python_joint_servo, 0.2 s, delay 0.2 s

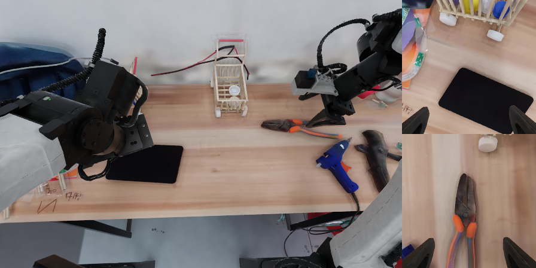R joints -20 120 95 -75 -25 -109, 366 -285 72, 0 45 -89, 100 -5 -2, 81. L joints -22 76 52 -48 -15 -39, 272 168 97, 37 14 -92, 34 -94 -1, 94. Camera 57 4 545, 46 -3 -89, -3 -100 2
right.servo_j([-0.345, 2.093, 1.666, -1.308, -0.439, -1.901])
right.gripper.move(0.081)
left.servo_j([-0.383, 1.332, 0.902, -0.837, -0.265, -0.682])
left.gripper.move(0.094)

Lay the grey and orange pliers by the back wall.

right.servo_j([-0.329, 2.069, 1.537, -1.191, -0.446, -1.872])
right.gripper.move(0.080)
left.servo_j([-0.360, 1.404, 0.727, -0.475, -0.331, -0.630])
